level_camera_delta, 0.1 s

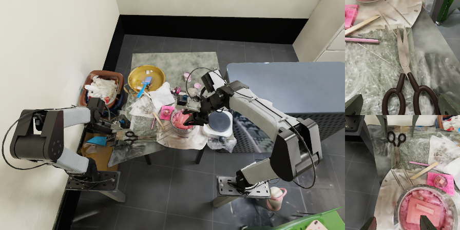R 52 663 388, -68 73 -2, -2 1 100, 50. L -201 794 377, 73 68 1, -6 8 -99, 91. Camera 821, 0 86 52, 100 0 0

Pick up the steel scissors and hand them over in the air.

R497500497499498502499 L502494499501500495501
